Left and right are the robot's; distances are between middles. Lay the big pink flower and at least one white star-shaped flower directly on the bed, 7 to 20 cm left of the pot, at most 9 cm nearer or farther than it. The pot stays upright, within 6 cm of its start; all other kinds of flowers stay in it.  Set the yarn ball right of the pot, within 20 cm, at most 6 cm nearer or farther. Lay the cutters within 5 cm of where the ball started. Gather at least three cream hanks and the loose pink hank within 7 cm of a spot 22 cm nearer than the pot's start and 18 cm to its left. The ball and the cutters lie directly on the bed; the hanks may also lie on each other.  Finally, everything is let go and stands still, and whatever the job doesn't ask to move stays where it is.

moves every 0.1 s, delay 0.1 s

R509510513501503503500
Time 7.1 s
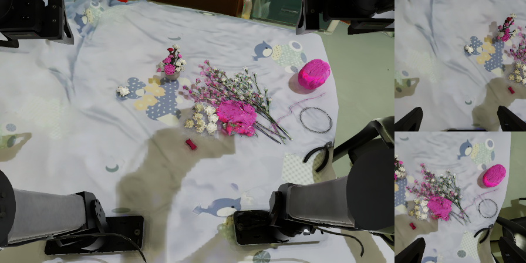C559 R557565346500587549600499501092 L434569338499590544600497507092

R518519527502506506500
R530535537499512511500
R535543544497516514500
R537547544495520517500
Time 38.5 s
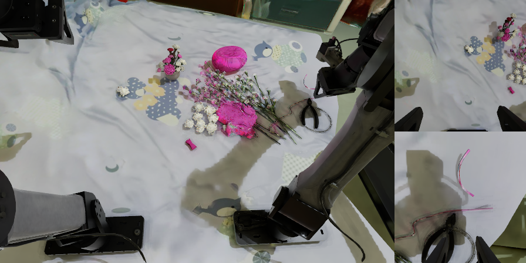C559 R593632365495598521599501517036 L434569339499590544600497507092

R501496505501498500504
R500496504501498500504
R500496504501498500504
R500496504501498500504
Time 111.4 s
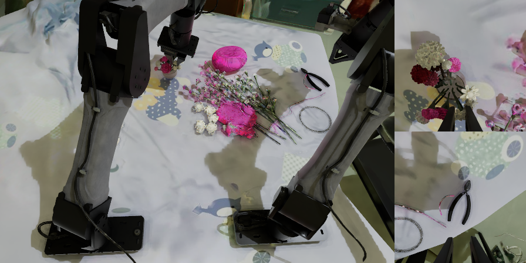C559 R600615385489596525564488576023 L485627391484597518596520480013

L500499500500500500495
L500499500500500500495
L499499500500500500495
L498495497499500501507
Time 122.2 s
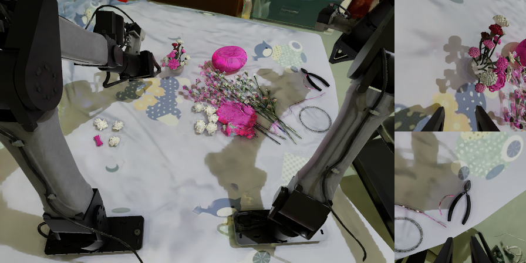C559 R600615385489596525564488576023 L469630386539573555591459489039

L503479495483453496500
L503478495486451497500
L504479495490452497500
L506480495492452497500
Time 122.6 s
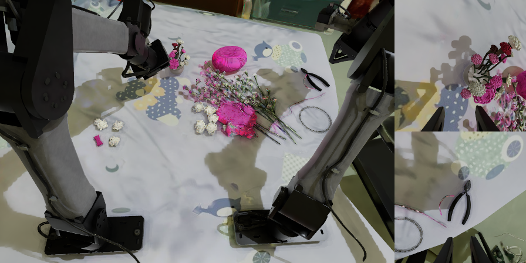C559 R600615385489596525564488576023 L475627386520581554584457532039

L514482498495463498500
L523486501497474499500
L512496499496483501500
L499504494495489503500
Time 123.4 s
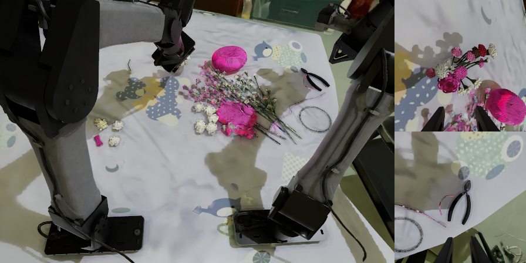C559 R600615385489596525564488576023 L487621388506583556565454561039

L490500497498498504500
L493498498499498502500
L495498500
L497498500
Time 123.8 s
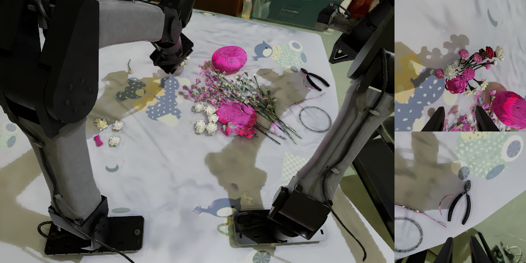C559 R600615385489596525564488576023 L485621387502584554565458563039

L498498501
L500498501
L501497501
L501497501
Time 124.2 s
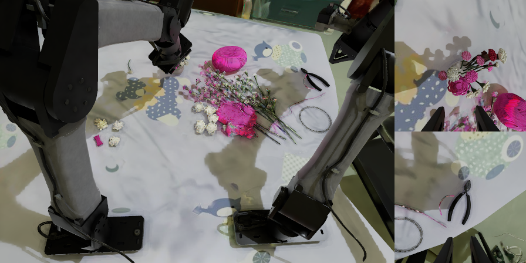C559 R600615385489596525564488576023 L484621387501584554565458564039

L501498501
L501498500
L501498500
L501498500
L501498500
L501498500
L499504506501499500500
L497509511502498500500
L496513512
L496517512501498500500
L498516509
L500512506
L501508505
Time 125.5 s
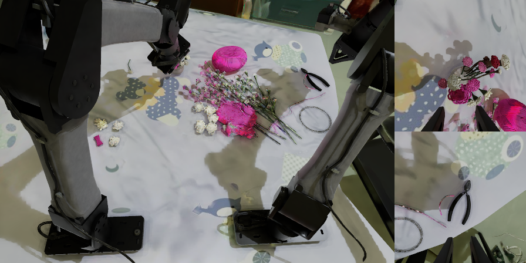C559 R600615385489596525564488576023 L483623389500584555564458564039

L501507505
L501507505
L501507505
L500507504
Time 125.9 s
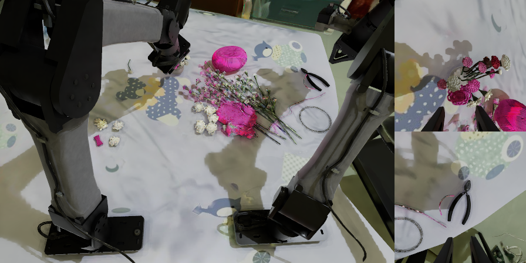C559 R600615385489596525564488576023 L483624389500584555564458564039

L500504503
L500501502
hold
hold
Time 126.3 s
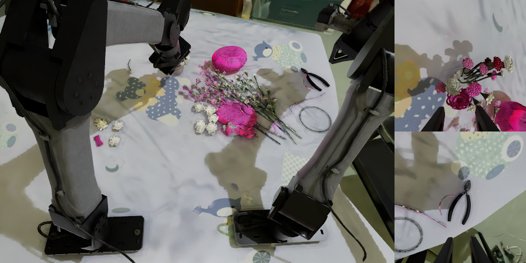C559 R600615385489596525564488576023 L483625390500584555564457564039

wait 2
L499504501
L499507502
L499509503
L499509504
L499508505
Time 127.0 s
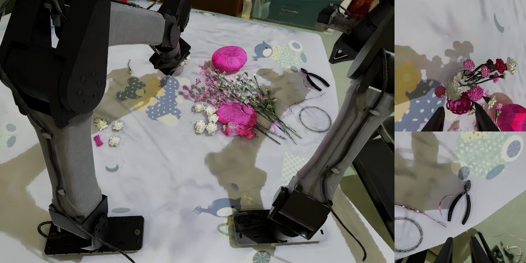C559 R600615385489596525564488576023 L483627391500584555563458565039

L500508506
L500505505
L500502503
L500499501
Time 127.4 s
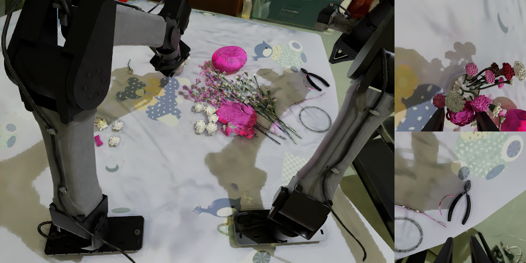C559 R600615385489596525564488576023 L483630392499584555563458565039

hold
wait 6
L501499500500501500495
L500499501501500500495
L500498501501500500494
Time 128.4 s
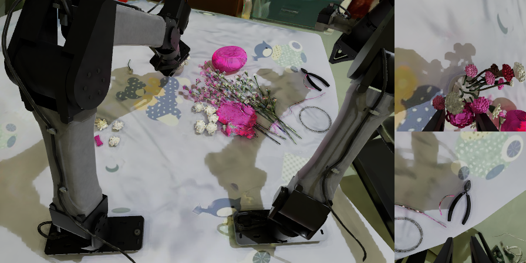C559 R600615385489596525564488576023 L482630392499583555563458565036

L500499501500500500494
L500499500500500500494
L500499500500500500494
L500500499500500500494
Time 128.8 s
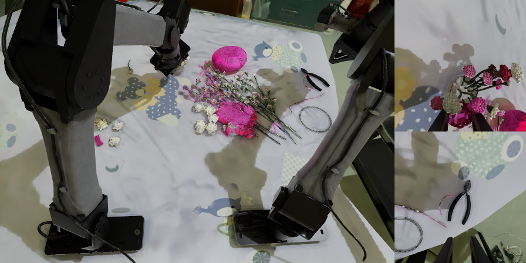C559 R600615385489596525564488576023 L483629393500583556563457565029

L500500499500500500494
L500500499500500500495
L500500499500500500495
L499496497499500500507
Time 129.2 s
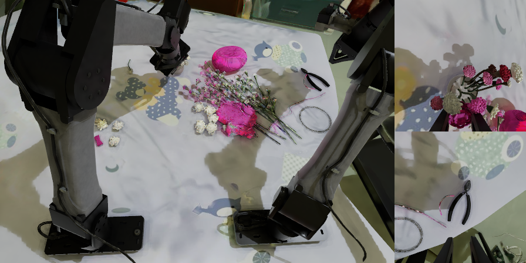C559 R600615385489596525564488576023 L483629393500583556563457565027

L499492495498500501500
L498487495
L498482494497500501500
L498471494499501502500
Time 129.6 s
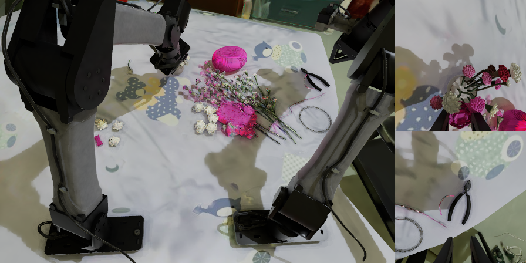C559 R600615385489596525564488576023 L483628393499584555563458565027

L498462494501502503500
L499445493509510508500
L500430493518517514500
L492436496525522519500
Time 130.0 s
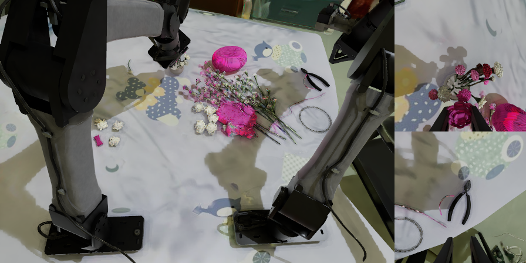C559 R600615385489596525564488576023 L482619393500582557568458560027

L482453499529523522500
L474481504531524529500
L468496509535525535500
L459504511536522538500
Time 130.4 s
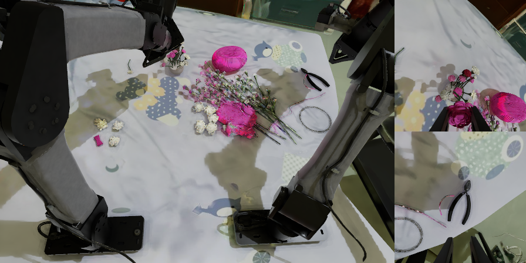C559 R600615385489596525564488576023 L479609390502568573585460535027

L457500511538519538500
L467506509533515531500
L477521506526512525500
L491534501513508515500
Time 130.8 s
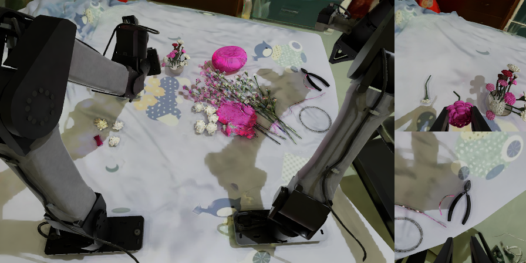C559 R600615385489596525564488576023 L463620390496548588599488511027

L498535497505505506500
L503518499504503501500
L503512498503502499500
L503509497
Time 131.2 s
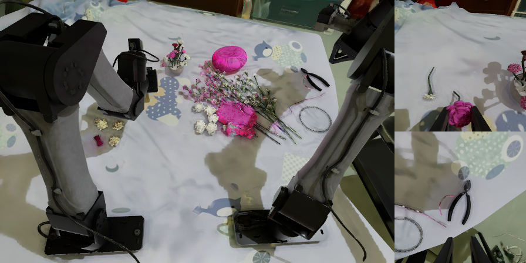C559 R600615385489596525564488576023 L459634389494543590600501506027

L502507495
L502506495
L502506494
L502507494
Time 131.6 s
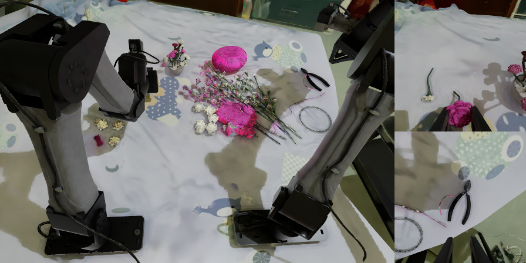C559 R600615385489596525564488576023 L459634390494542591600501506027

L502507494
L502507495
L502504497
L502503498
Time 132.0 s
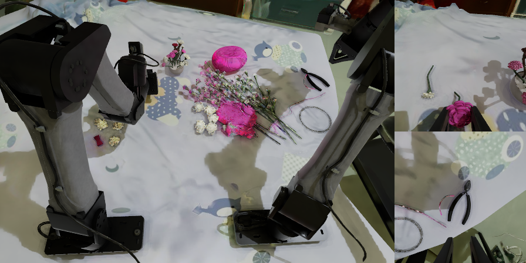C559 R600615385489596525564488576023 L459635389494541591600500506027

L502503499
L501503499
L501502499
L501503499
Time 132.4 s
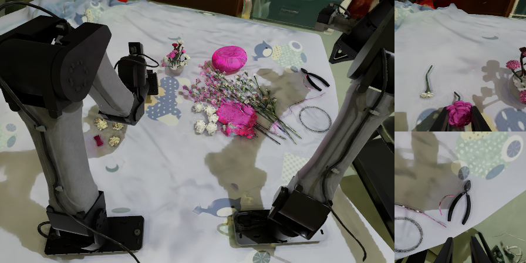C559 R600615385489596525564488576023 L460635389496541591600500505027

L500502499
L500502499
L500502499
L500502499
L500502499
L500502499
L500502499
L500502499499500500521
L500502499499500500521
L500501499499500500512
hold
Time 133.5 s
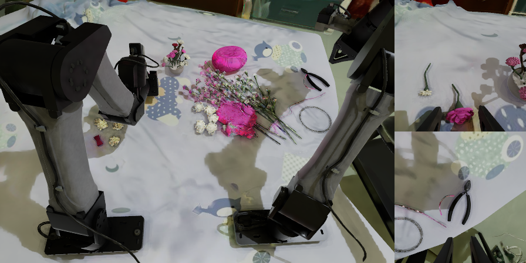C559 R600615385489596525564488576023 L460636388496543590600500504046

L499497501
L499497502
L498487489497499501500
L497478477493499502500
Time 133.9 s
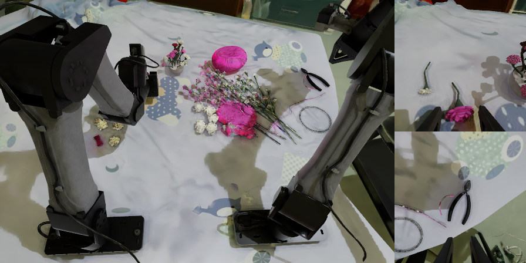C559 R600615385489596525564488576023 L460637388496544590600500504046

L498456469494499502500
L501433472
L504426480505499499500
L505433483507500499500
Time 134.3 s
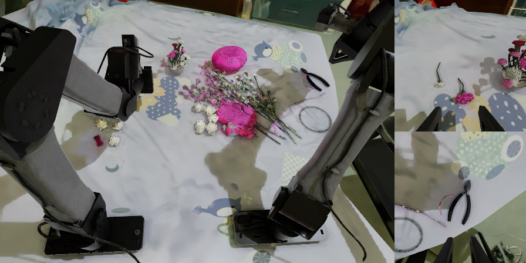C559 R600615385489596525564488576023 L458623380496546589600501504046

L504463488503499500500
L502483493
L501494496
L501491499
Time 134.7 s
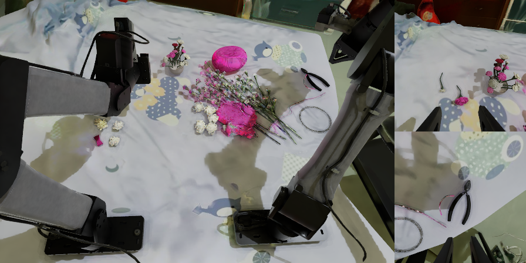C559 R600615385489596525564488576023 L459612377497544590600500503046

L501488500503498500500
L501486501504498500500
L501485502504498499500
L500486502504498499500
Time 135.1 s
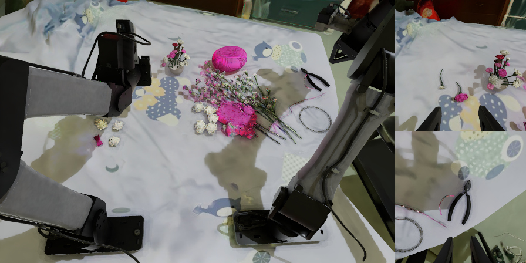C559 R600615385489596525564488576023 L460613376497545589600501503046

L499489502503499499500
L500493503
L500495503
L500496503
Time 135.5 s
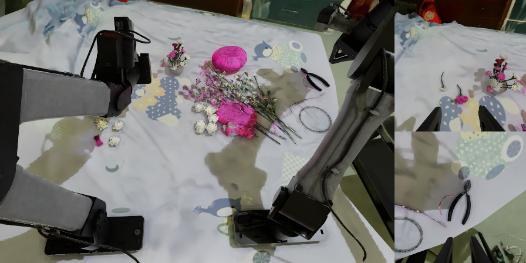C559 R600615385489596525564488576023 L460611376496543590600500505046

L500496502
L500498501
hold
hold
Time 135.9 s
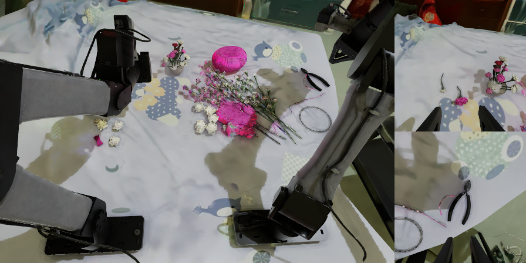C559 R600615385489596525564488576023 L460610377496543590600500505046

hold
hold
hold
hold
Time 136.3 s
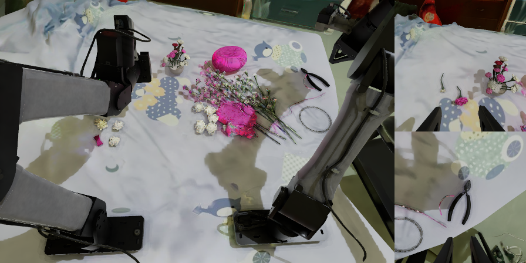C559 R600615385489596525564488576023 L460610377496543590600500505046

hold
hold
hold
hold
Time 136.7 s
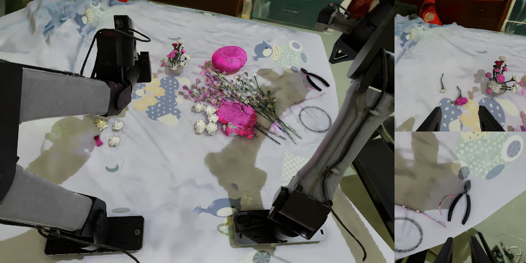C559 R600615385489596525564488576023 L460610377496543590600500505046

hold
hold
hold
hold
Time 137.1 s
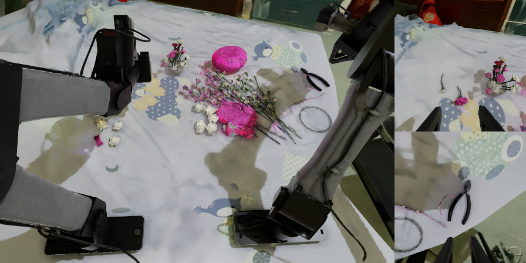C559 R600615385489596525564488576023 L460610377496543590600500505046

done
